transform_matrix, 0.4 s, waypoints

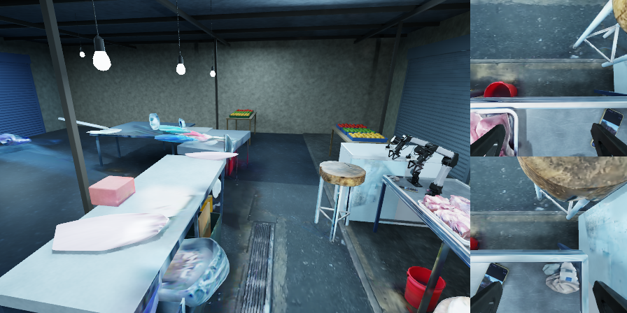R 267 -216 279, 43 -1 -90, -1 -100 0, 92. L 274 226 303, 47 -2 -88, 0 -100 2, 92. Camera 1486 2550 1082, 17 -94 -30, -98 -18 0
right matrix: 0.902 -0.011 0.432 0.267 -0.008 -1.000 -0.009 -0.216 0.432 0.005 -0.902 0.279; gripper: 0.092
left matrix: 0.881 -0.003 0.474 0.274 0.005 -1.000 -0.016 0.226 0.474 0.016 -0.881 0.303; gripper: 0.092

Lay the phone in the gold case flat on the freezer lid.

right matrix: 0.836 -0.253 0.488 0.186 -0.214 -0.967 -0.136 -0.099 0.506 0.009 -0.862 0.196
